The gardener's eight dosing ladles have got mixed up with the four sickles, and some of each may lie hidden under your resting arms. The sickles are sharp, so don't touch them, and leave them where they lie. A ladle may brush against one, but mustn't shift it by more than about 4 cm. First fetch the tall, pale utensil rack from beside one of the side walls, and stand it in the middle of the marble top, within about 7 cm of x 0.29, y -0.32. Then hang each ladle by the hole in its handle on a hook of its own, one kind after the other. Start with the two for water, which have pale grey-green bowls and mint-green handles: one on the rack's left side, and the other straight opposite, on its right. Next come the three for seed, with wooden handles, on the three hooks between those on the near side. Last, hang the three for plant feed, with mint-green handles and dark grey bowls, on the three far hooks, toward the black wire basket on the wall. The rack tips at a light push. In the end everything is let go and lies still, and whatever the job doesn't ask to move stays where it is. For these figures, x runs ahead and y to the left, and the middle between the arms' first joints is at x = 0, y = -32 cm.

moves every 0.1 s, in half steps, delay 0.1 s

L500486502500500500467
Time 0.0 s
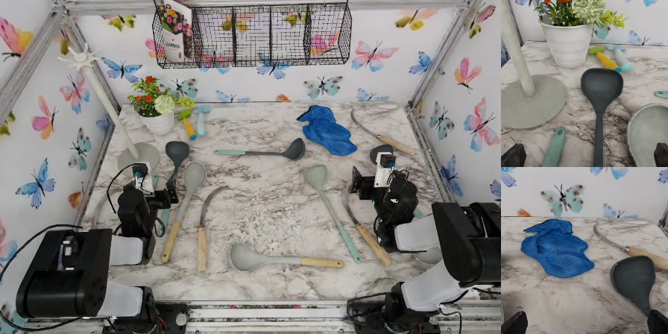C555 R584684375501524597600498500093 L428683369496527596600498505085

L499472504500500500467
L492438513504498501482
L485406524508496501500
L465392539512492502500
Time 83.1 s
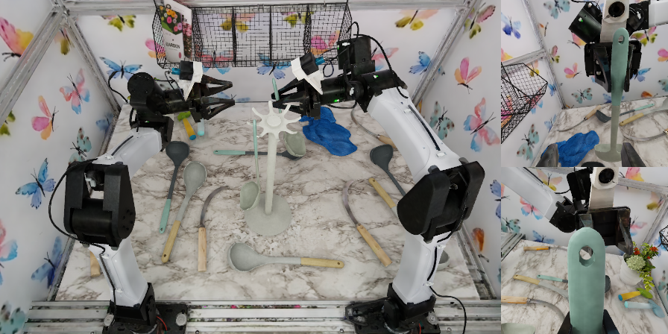C555 R514619377402520499496484599019 L488616384599492510512523403044

R554498452485506492490 L506464471480490503500
R561502445483508490490 L512458466478486503500
R546500455487506492490 L509466475482488502500
R543500448487506492490 L520464469484486504500
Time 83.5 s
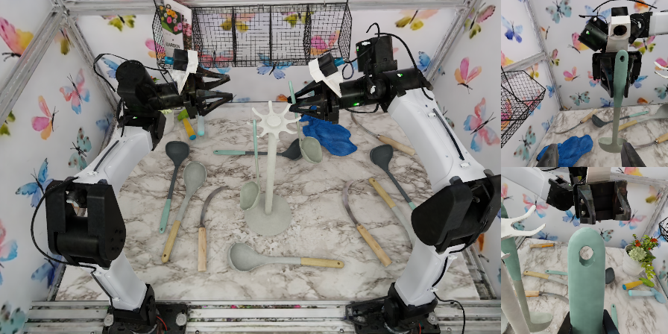C555 R521617371403523501499488599019 L488608378599494514514518403044

R538504440485506490490 L526468470482484504500
R543506432482506488490 L534460465482480504500
R533504445486506490490 L524466470488482504500
R527506448487504492490 L528466470489480508500
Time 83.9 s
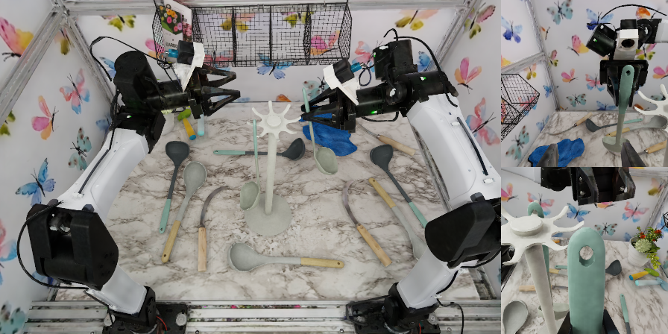C555 R527615362404526503501492600019 L493600371598496518518513403044

R521514449485502490490 L536474471487476510500
R519516445484502488490 L548476467484472512500
R516514457486502490490 L537486473487476512500
R506518469489502493490 L533492473488472516500
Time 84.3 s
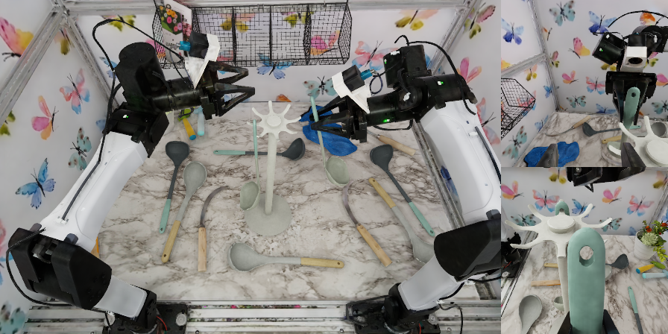C555 R529615353405530503502495600019 L502592362597500526525509404044

R495522480489502495490 L534500471487470520500
R486528490489502495490 L546502464485466524500
R490520497494502497490 L532506471489474522500
R490510499 L522514471489470526500
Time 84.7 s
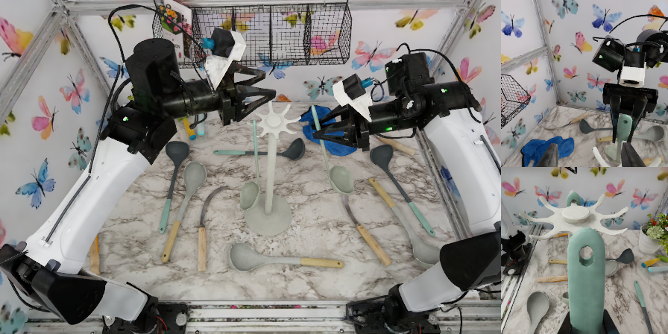C555 R528618352405532503502498600019 L510589354594508534533507406044

R496506501 L520526467488468530500
R498504500 L528528456488468534500
R498506498494502499490 L524532440489474538500
R497506496494502499490 L510540442487472540500
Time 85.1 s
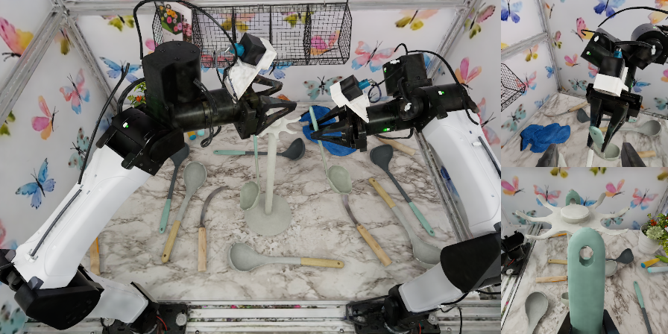C555 R528618352405532503503498600019 L517588343589521541540507409044

R497504496 L505554449486474542500
L501572449482478545500
L497584450478480547500
L494588454476484548500
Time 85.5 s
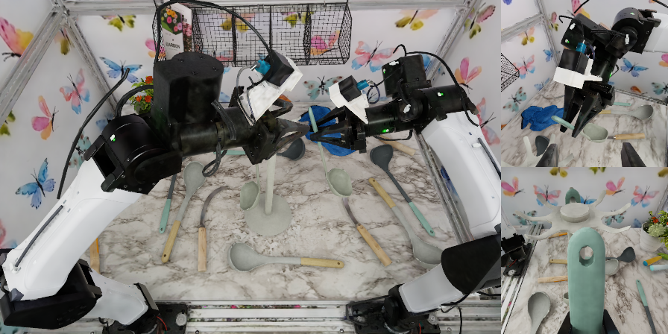C555 R528618352405532503503499600019 L519591331582537543543509410044

L489592451476488548500
L485594450476490548500
L484592454478492545500
L486596457478494545500
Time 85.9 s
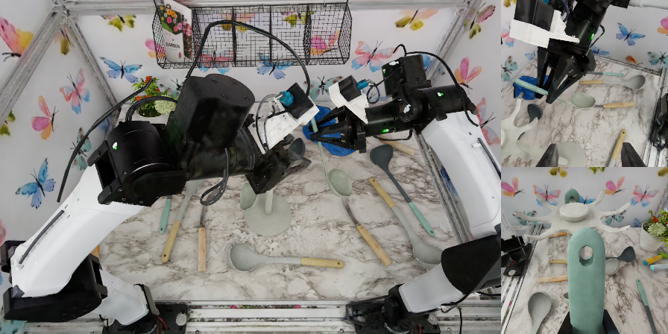C555 R528618352405532503503500600019 L518599322574554540543508410044

L485602462478496545500
L488594467479498541500
L490598473479500541500
L493604479479500541500
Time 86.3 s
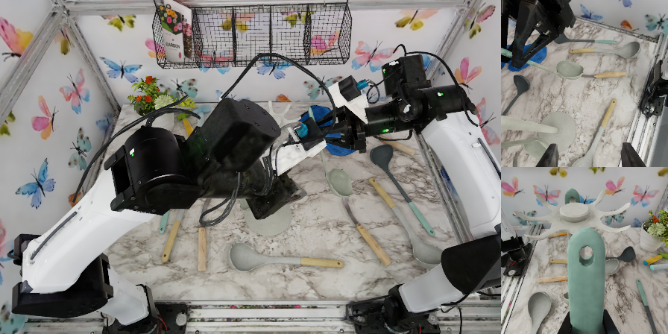C555 R528618352405532503503500600019 L517612315563571532540506409044

L497604480481502539500
L500614484481504537500
L503620490481506537500
L505622493481508535500
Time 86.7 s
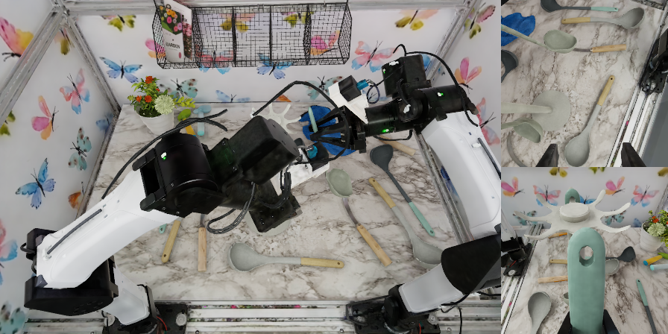C555 R528618352405532503503500600019 L516624313552581527539505408044

L509592495483508526500
L510592499485508522500
L509594507486510518500
L506608511485510520500
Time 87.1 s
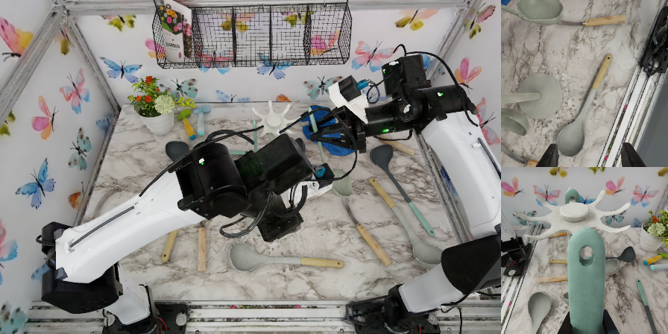C555 R528618352405532503503500600019 L517639313542589517536501407044

L505584509488510516500
L507580509489512512500
L505590509489512512500
L500608512486512514500
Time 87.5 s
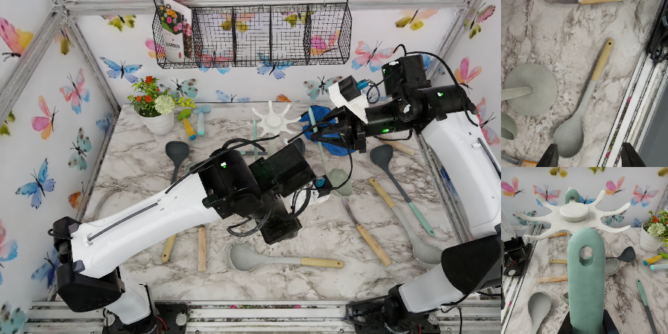C555 R528618352405532503503500600019 L517649314538592512534498406044

L501584510489512512500
L501582508489512510500
L499590506489514510500
L491606507485514512500
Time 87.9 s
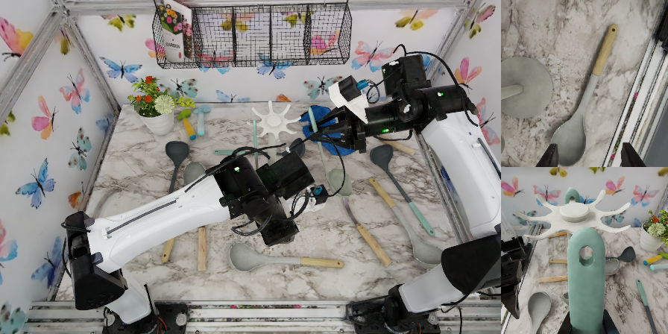C555 R528618352405532503503500600019 L516662316533594505530495405044

L491588507487512510500
L491588505487512508500
L488590502487514506500
L482606500485514508500
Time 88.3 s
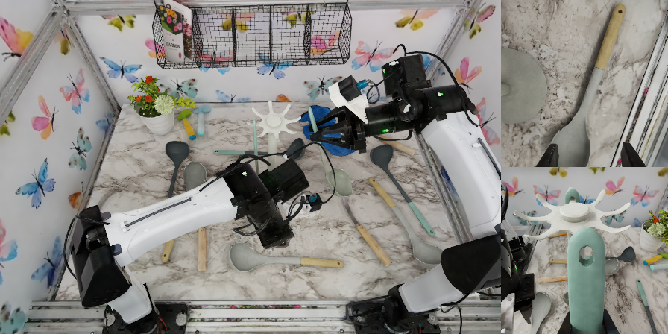C555 R528618352405532503503500600019 L514673317530595499527491404044

L486588500487514508500
L490588499487516508500
L492590497489518508500
L485606496485520510500
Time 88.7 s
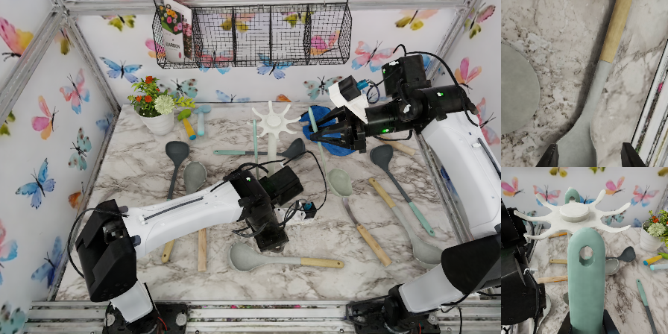C555 R528618352405532503503500600019 L513685318527596494522488403044

L483592494487516510500
L516566498491522511500
L548544500498526512500
L569534501502530516500
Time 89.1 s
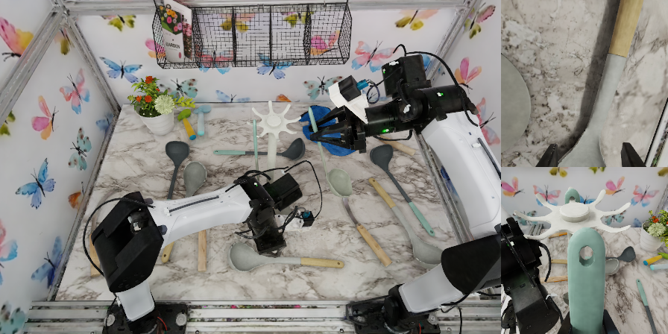C555 R528618352405532503503500600019 L516693320524597490517486402044

L569520487507528519500
L558506478509526523500
L551498477511522525500
L526504482507516523500
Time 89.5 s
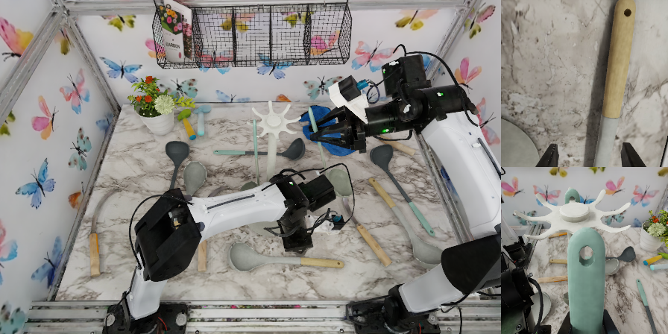C555 R528618352405532503503500600019 L535690319522597495503494400044

L511514478507512525500
L501520476506510527500
L507520477507510525500
L507520477507510521500
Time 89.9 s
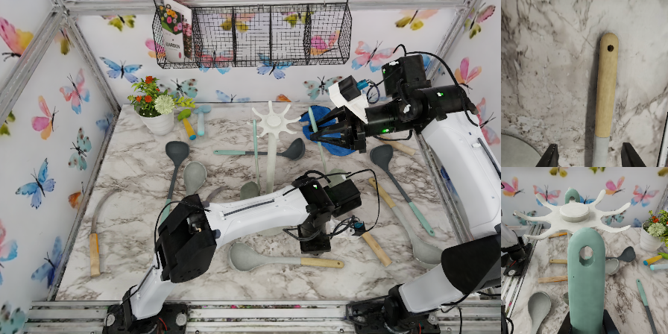C555 R528618352405532503503500600019 L542689317518598499498500400044

L497522478505506522500
L490530483505504520500
L488536489503502520500
L486542490502502518500
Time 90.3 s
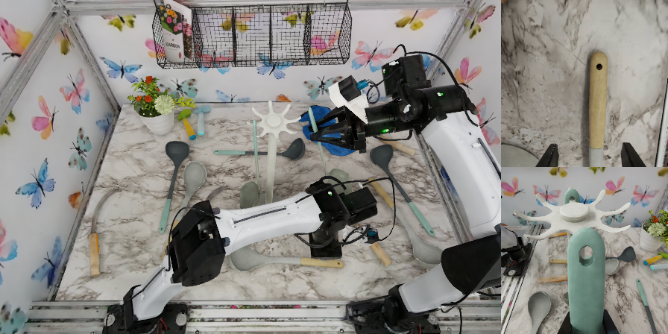C555 R528618352405532503503500600019 L544689314516599502495502400044

L490542489502502518500
L490540489502502516500
L494540489502502514500
L491536491500500514500
